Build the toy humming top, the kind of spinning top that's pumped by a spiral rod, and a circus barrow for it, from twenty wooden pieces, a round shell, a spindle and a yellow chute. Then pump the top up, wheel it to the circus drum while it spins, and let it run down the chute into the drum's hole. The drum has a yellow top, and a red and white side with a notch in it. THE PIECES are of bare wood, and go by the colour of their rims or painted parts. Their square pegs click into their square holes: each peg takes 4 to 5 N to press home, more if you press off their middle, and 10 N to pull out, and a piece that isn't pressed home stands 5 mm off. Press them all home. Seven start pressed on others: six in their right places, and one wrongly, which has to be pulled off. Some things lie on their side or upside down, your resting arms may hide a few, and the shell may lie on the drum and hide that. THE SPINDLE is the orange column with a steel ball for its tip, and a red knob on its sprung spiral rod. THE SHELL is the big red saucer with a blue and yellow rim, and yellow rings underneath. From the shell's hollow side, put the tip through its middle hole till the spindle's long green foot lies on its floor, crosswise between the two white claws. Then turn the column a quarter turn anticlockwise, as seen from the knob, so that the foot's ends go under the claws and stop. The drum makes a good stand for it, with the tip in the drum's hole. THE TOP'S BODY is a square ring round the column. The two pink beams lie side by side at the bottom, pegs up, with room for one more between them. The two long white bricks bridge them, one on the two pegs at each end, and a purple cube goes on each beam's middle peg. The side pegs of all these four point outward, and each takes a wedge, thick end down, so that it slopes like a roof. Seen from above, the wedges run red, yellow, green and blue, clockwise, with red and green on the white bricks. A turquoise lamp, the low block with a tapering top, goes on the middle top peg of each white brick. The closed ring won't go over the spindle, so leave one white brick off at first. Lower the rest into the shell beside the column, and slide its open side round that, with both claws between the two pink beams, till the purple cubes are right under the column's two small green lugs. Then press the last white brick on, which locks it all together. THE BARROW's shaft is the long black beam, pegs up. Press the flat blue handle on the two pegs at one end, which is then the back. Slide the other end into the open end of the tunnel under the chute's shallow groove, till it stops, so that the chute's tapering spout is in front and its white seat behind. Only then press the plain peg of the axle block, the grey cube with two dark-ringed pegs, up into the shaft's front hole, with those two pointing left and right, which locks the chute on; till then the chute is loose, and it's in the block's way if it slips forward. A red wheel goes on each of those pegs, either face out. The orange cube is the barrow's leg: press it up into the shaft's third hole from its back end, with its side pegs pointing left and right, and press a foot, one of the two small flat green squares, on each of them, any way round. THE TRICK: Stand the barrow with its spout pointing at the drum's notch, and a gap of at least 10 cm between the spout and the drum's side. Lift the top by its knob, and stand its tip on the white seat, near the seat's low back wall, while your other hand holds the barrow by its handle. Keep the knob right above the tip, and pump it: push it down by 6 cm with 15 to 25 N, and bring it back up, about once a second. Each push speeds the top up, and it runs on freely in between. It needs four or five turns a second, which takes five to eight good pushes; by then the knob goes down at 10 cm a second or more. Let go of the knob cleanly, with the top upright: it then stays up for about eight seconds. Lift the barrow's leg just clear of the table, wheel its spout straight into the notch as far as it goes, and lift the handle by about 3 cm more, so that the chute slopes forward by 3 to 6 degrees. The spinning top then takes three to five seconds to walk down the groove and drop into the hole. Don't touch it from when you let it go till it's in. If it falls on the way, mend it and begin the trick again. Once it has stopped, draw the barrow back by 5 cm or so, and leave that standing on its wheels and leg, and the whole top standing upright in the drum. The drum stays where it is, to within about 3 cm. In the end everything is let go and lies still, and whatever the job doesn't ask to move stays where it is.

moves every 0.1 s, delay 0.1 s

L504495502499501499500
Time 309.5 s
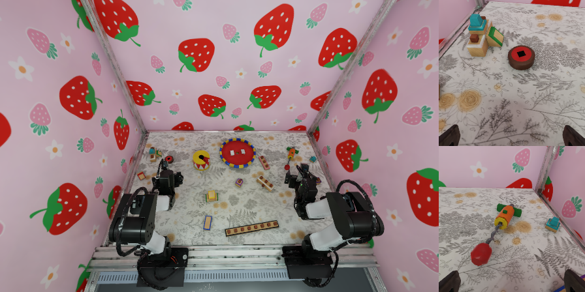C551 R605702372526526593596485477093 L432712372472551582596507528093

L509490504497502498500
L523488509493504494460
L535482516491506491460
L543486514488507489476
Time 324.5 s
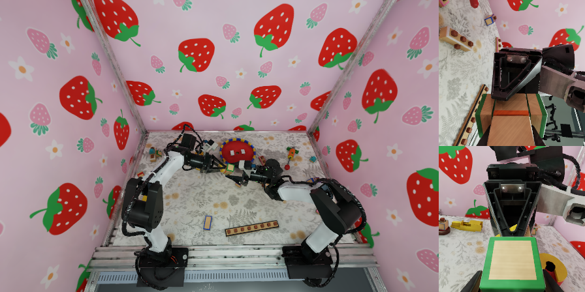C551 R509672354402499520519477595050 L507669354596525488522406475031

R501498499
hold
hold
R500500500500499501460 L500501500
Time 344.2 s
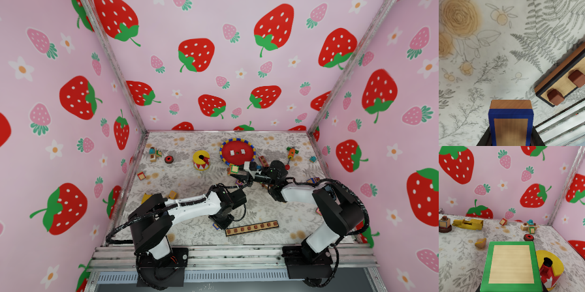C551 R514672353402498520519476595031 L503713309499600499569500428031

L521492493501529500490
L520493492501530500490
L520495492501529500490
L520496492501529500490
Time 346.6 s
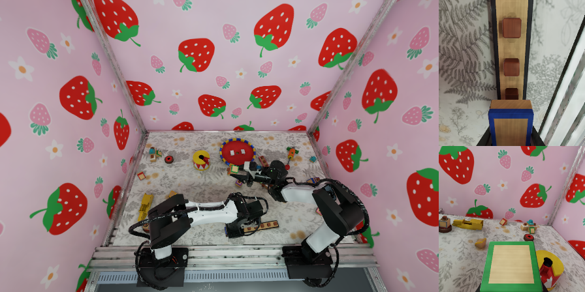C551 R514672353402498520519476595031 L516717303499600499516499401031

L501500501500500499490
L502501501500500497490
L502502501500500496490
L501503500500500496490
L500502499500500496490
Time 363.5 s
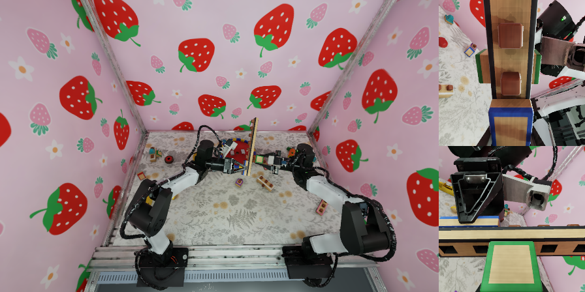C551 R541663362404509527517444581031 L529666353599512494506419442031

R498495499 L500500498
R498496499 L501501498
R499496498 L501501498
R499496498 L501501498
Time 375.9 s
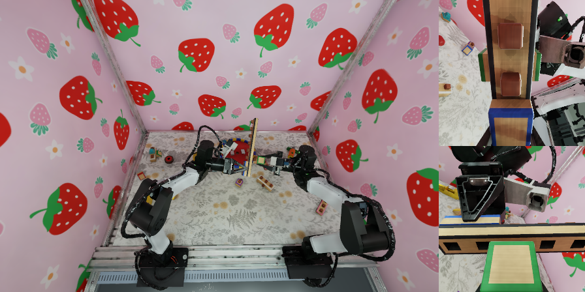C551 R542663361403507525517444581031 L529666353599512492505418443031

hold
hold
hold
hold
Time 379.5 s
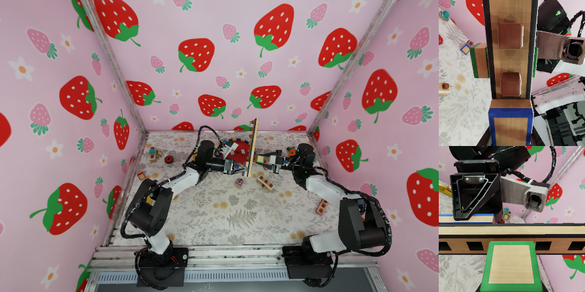C551 R542663363403507523516444581031 L530666352599512491504418443031

R504498499 L499501503
R501498499 L499501503
R501498499 L499501503
R502497499 L499501503
R503497499 L499500502
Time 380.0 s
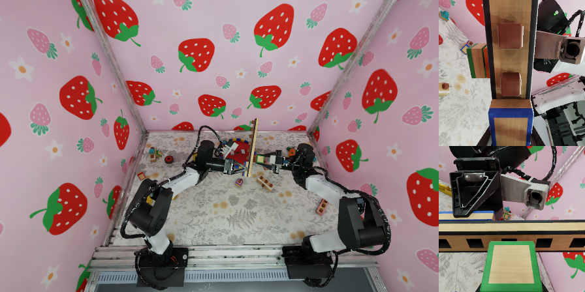C551 R542663363403507523515444581031 L530666352599512491504418443031

R503497499
R503497499
R503497499
R503497499
R502497499
R501497498
R501498499
R501499499
R501499499
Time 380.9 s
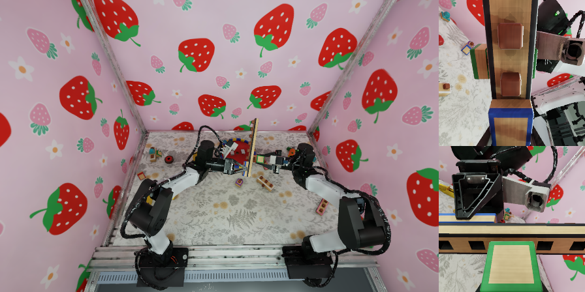C551 R542663363403507522515443581031 L530666352599512492505418443031

R501499500
hold
R501498499
R500498498499501499490
R500497498
R500497498
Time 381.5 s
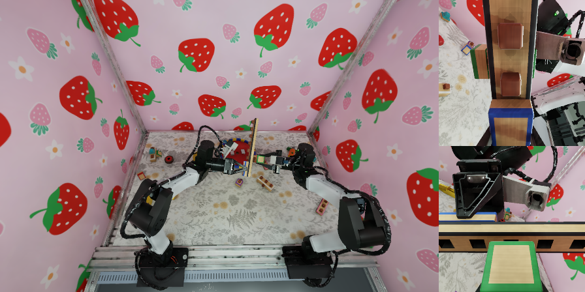C551 R542663362403507522515444581031 L530666352599512492505418443031

R499498499500502498490
hold
R499499500
hold
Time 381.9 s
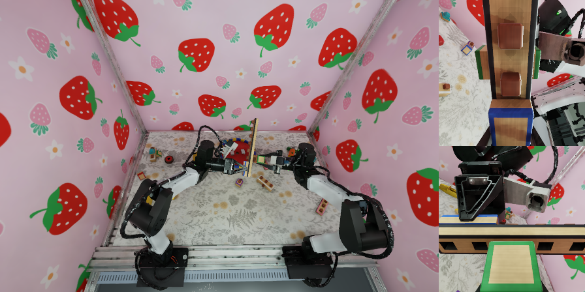C551 R542662362403508523514444581031 L530666352599512492505418443031

R499499501500502498490
R499499500
R498498499
R498499498500501499490
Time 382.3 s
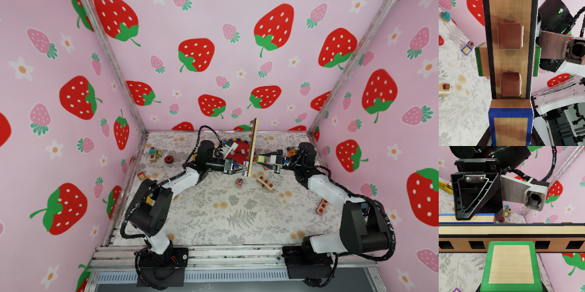C551 R542662362404510525515443581031 L530666352599512492505418443031

R498500498
hold
R496500499
R494500500
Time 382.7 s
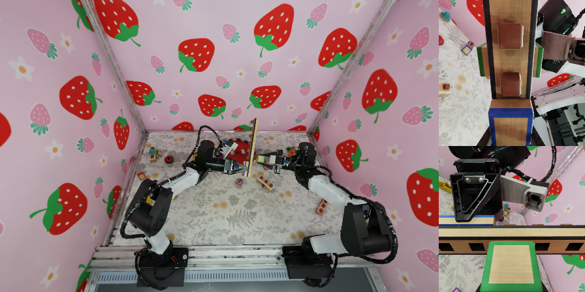C551 R542662362404510526516443581031 L530666352599512492505418443031

R495500500
R497500501
hold
hold
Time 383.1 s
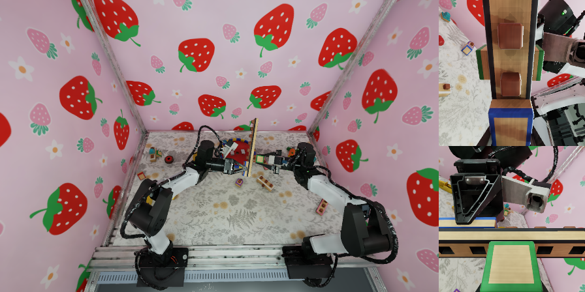C551 R541662362404511526516443581031 L530666352599512492505418442031

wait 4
R499499501
R499498502
R500498501
hold
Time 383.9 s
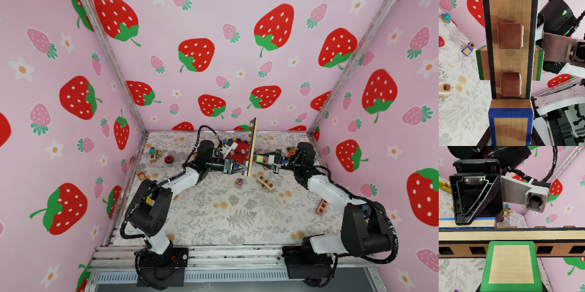C551 R541661362404510526516443581031 L529665353599511492505419442031

L500503500
L500503500
L500503500
L500503500
L500503500
L500502500
L500502500
L501502500
L501502500
L500502500
L500502500
R500502498 L500502500
R501503496 L500502500
R501503496 L500502500
R501503496 L500502500
R500503496
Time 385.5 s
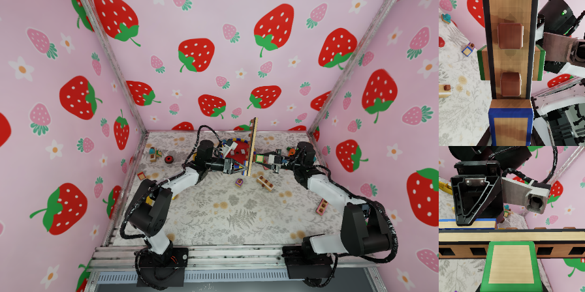C551 R541661362404510525515443581031 L529665352599511492505419442031

R501503497
R501503497
R501503498
R500502498
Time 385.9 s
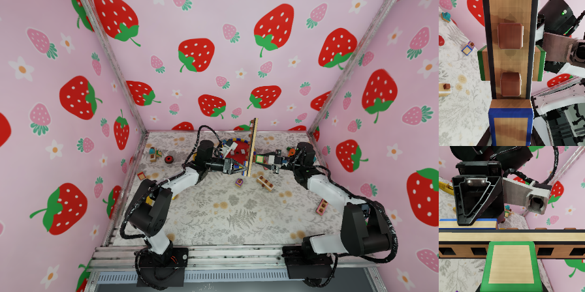C551 R541662362404510525515443581031 L529666352599512492505418443031

hold
hold
hold
hold
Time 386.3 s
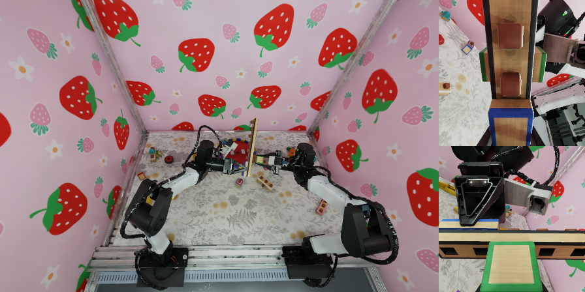C551 R541662361404510525515443581031 L529666352599512491505418443031

hold
R500500502
R499500503
R498500503
R499500503
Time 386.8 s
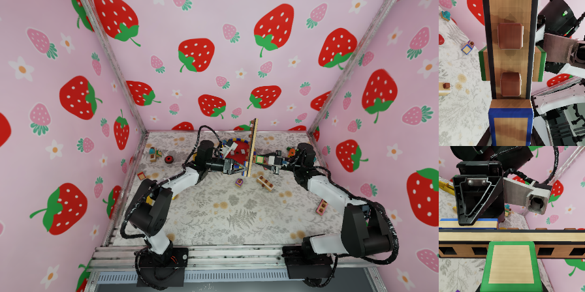C551 R541662361404510526515443581031 L529666352599512491505418443031

R499500502
R498500502
R498500502
R498500502
R499500502
R499500502
R499500502
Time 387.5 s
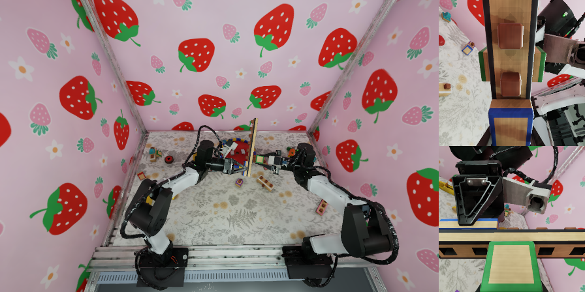C551 R541662362404510526516443581031 L529666352599512492505418442031

R499500502
hold
R499498501
R499498500
R499498500
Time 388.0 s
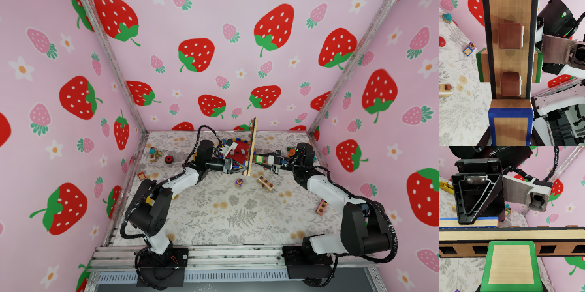C551 R541662362404511526516444581031 L529666353599512493505419442031

hold
hold
hold
hold
hold
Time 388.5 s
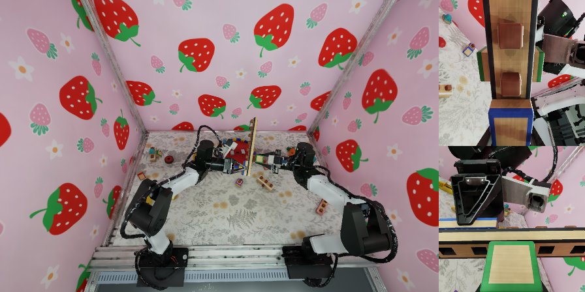C551 R541662362404510526516443581031 L529666353599512493505419442031

hold
R501502499
R501502500
R501502500
R501500500
R501499501
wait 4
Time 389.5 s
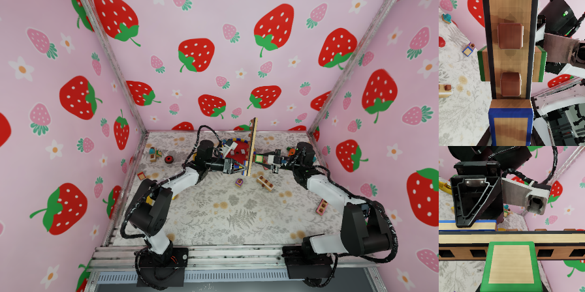C551 R540661362404510526515443581031 L529666353599511492505419442031

R491496497501496502490 L505503493499502501490
R480494494504493504490 L509506487497505501490
R477491490506491505490 L512508481496508501490
R477487487507490504490 L515510476495510501490
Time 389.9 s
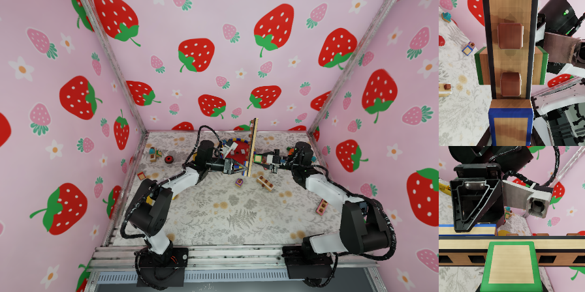C551 R538661363403509523514444581031 L529666353599512492505418443031

R481487486507492503490 L515509476496510501490
R482487485507492503490 L515508475496510501490
R482487485507492503490 L515508475496510501490
R482487485507492503490 L515508475496510501490
R486489488506494503490 L512506481497508501490
R489491491505495502490 L509505485498506500490
R491492493504496502490 L508503488498505500490
R491492493505496502490 L508503488498505500490
R493494494504497502490 L506502490499504500490
R496495495504498502490 L505501492499503500490
R498496496503499501490 L503501494500502500490
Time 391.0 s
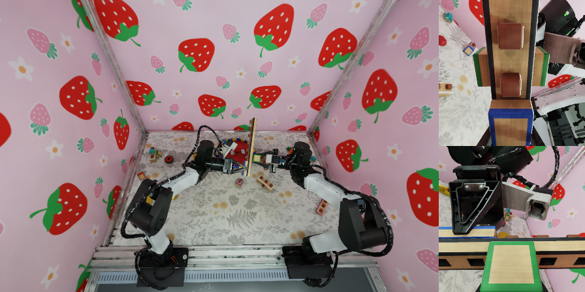C551 R538662363403508523514444581031 L529666353599512493506418443031

R500497498 L502500497500501500490
R503498499502501501490 L501499499501500499490
R503498499 L500498499
R503498499
R501498498
R501498498
R501498498
R501499498
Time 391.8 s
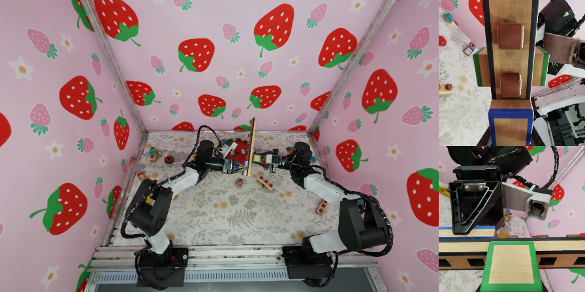C551 R538661363403508523515444581031 L529666353599512493505418442031

R501499498
hold
hold
hold
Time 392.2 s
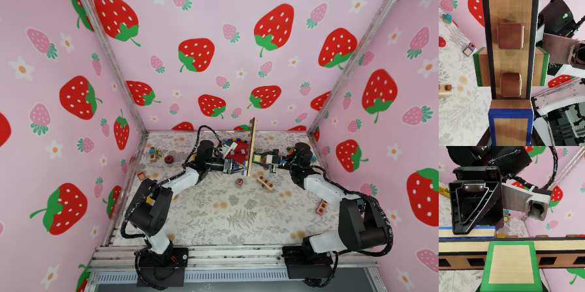C551 R538661363403507523515443580031 L529666353599511492505419442031

hold
hold
hold
hold
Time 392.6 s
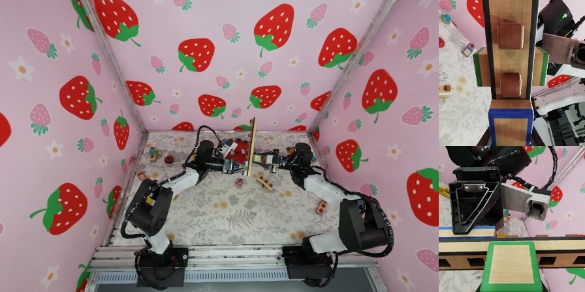C551 R538661362403507523515442580031 L529666353599511492504419442031

hold
R500501500500500500514
R500501500500500500513
R500501500500500500512
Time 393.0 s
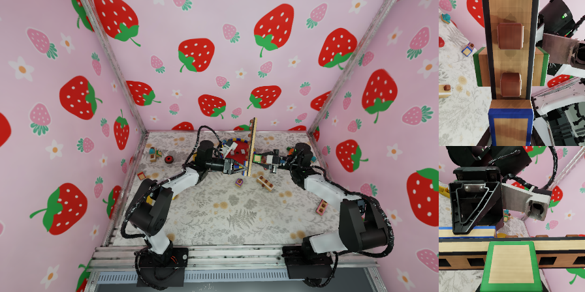C551 R538661362403507523515442580037 L529666352599511492504419442031

hold
R500502501
R500502501
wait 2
R512501498
R524501495
R526500497496503499500
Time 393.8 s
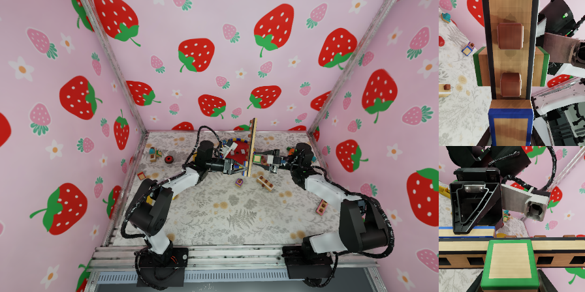C551 R540661362403507524516442580043 L529666352599511492505418442031

R520499497492504499500
R509501501486507499500
R505504507481511498500
R505506512478515498500
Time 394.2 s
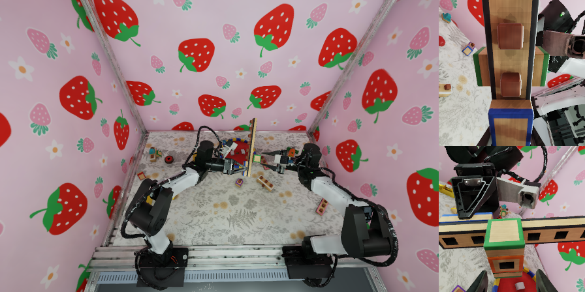C551 R546661362405510529520448583043 L529666353599511492505418443031

R506505515477518497500
R507504515477520497500
R507504514477520497500
R508505512477521497500
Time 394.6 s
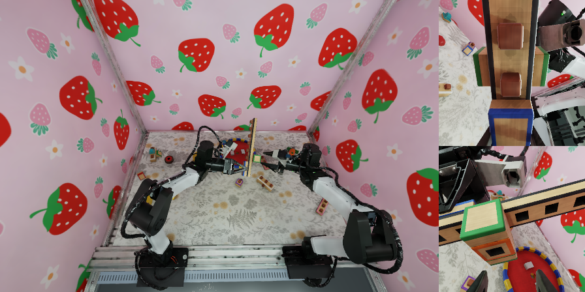C551 R549664365411520541533465588043 L529666352599511492505418443031

R510506511477521497500
R512507508478522497500
R513507506479522497500
R515507504479523496500
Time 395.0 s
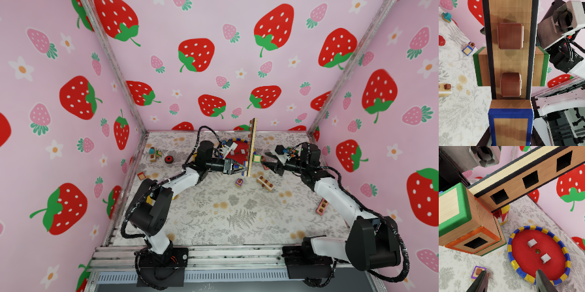C551 R551668367421533552549483585043 L529666352599511492505418443031

R517507503480523496500
R519507501481523495500
R520508499482523495500
R522508496482524495500 L503503501497498503490
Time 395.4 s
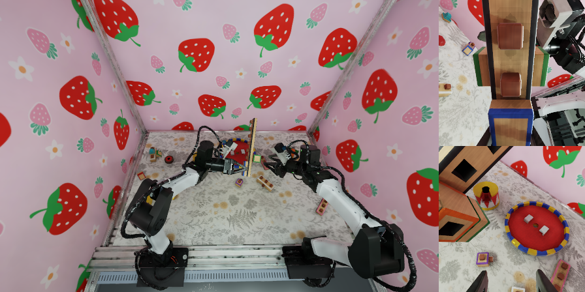C551 R556672366435547559565496576043 L529666352599511492505418443031

R523507494483524494500 L506507501493497506490
R525506491484525494500 L510514501488495510490
R527506490485525493500 L513518500485493513490
R529506487486525493500 L512524499483492516490
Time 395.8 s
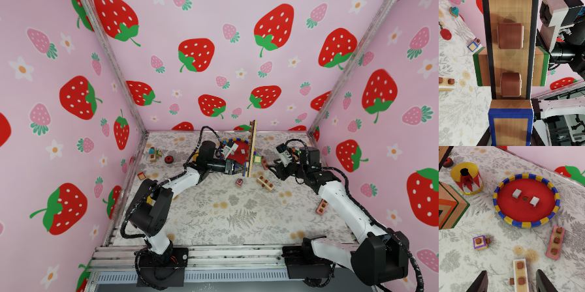C551 R562676363451561562580503560043 L531669352598518495513415449031

R531506486487525492500 L510529498481491518490
R531507484488525491500 L506533496480490520490
R531507484489524491500 L504535494480490521490
R526508486492520492500 L501537491480490522490
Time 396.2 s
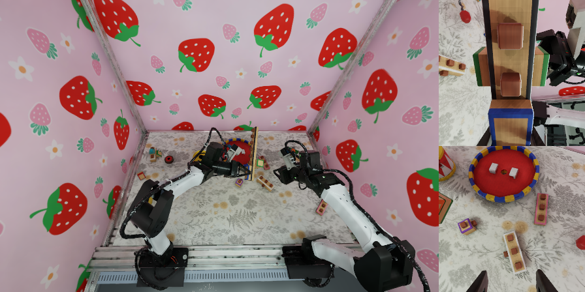C551 R570680359468572562590503543043 L534675351595532498529412462031

R522508489495516493500 L498538489480491523490
R514505494498511495500 L495538486481491524490
R509504496498507497500 L492539484481491525490
R505502498499504498500 L489540482482491526490
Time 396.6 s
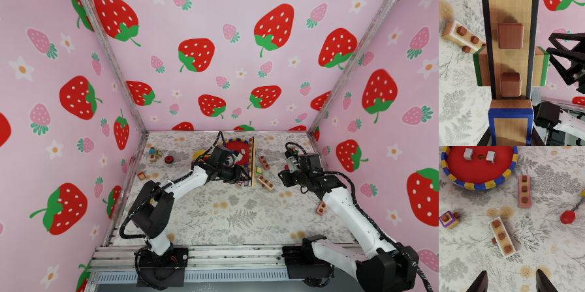C551 R575682355481577561596500529043 L534684347585553499552417479031

R503500499 L486541480482492527490
R502500499 L482539478483492528490
L479539477484493529490
L475539474484493530490
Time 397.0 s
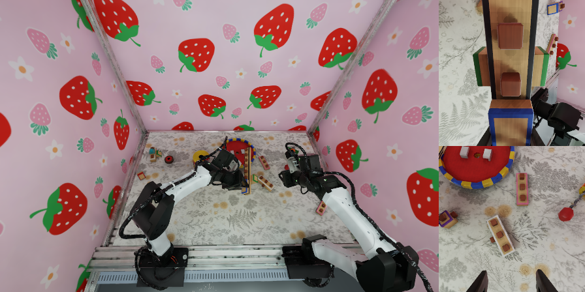C551 R576682355482577561596500528043 L531690342573569497568428489031

L472538473485493531490
L468536471485494532490
L465533471486495532490
L462530470487495533490
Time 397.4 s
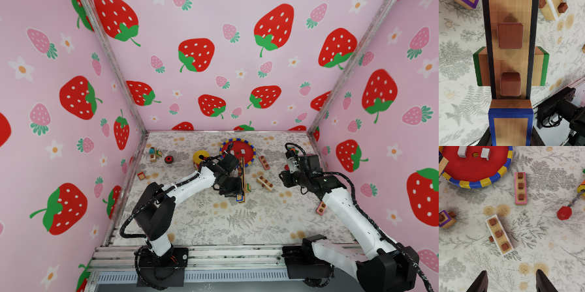C551 R576682355483577561596499528043 L524697334551586492586449497031

L458528469488495534490
L455525468488496534490
L453522469489497535490
L462518477490497528490
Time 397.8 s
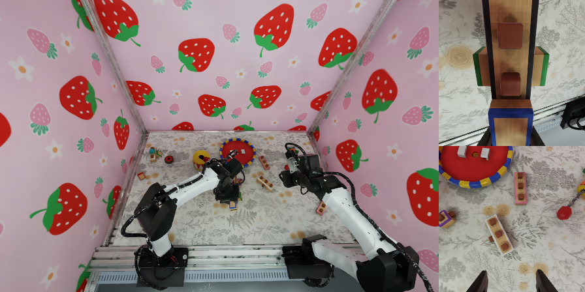C551 R576682355483577561596499528043 L515701326529595488596471499031

L463517478492497526490
L464516480492497525490
L465516479493497524490
L472520482493497520490
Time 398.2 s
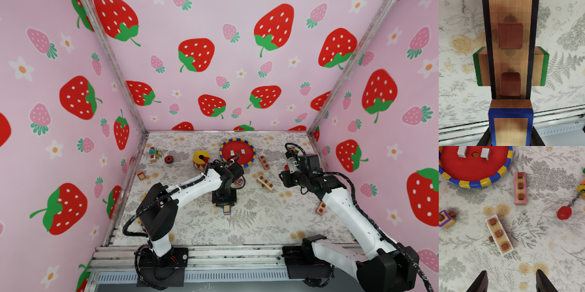C551 R576682355483577561596499528043 L509702323514598486599486498031

L478522486493497517490
L481525488493497514490
L481526488493497513490
L482525487493497512490
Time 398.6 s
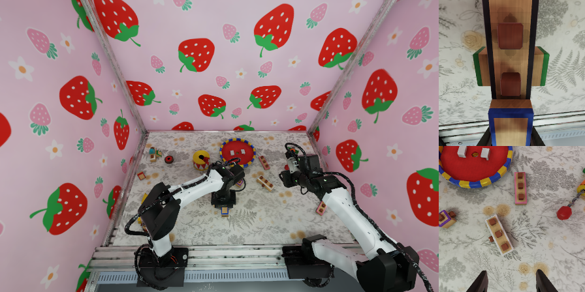C551 R576682355483577561596499528043 L507704322509599486600490498031

L484525488494497511490
L485525489494497511490
L485525489494497511490
L485522489494497511490
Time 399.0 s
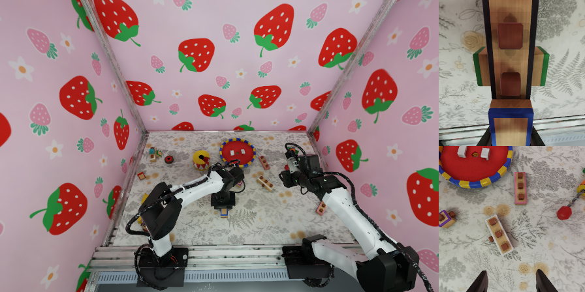C551 R576682355483577561596499528043 L507707322509599486600491498031

L485519489494497511490
L484517488494497511490
L484517488494497511490
L483517487493497511490
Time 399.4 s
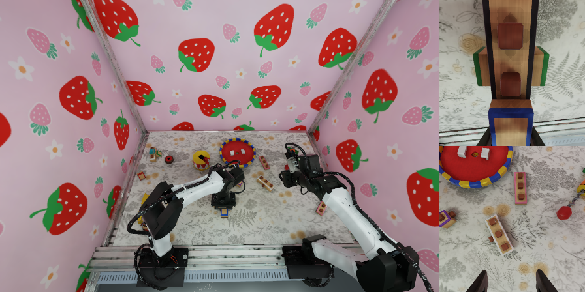C551 R576682355483577561596499528043 L508708322509599486600490498031

L483517487493497511490
L485514488494497510490
L489508492496498507490
L493502495498498504490
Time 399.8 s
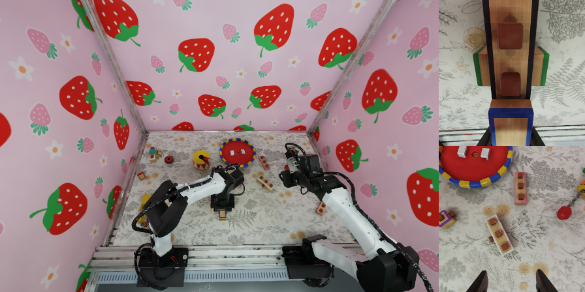C551 R576682355483577561596499528043 L505712320502598482600498500031

L495500497
L497500498
L498500499
hold
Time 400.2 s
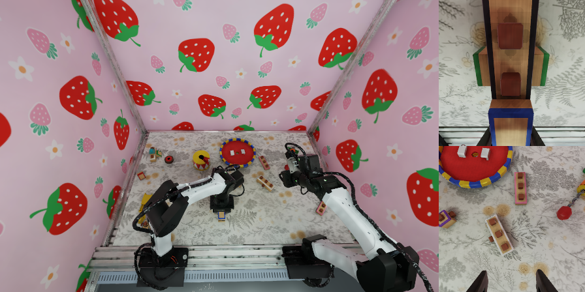C551 R576682355483577561596499528043 L504712320501598482600499501031

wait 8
L499499499499501500514
L499500499499501500514
L499500499499501500513
hold
L504500502
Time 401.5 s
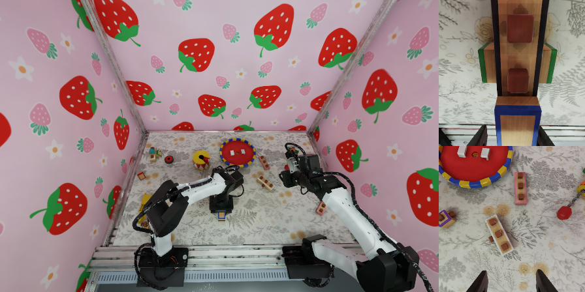C551 R576682355483577561596499528043 L503712319499598480600501501043

L504500502
L504500502
L504500502
L504490504
L503480506
L503473507
